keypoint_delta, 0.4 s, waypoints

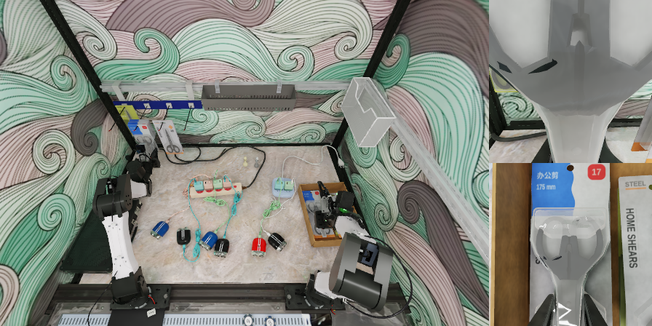R 316 844 389, -5 89 45, 100 3 5, 29. L -473 767 727, 2 -6 100, 100 1 -2, 29. Camera 883, -1 77 64, 100 1 0

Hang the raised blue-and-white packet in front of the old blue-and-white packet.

R499500499507501501495501500 L501498500489500501507500499
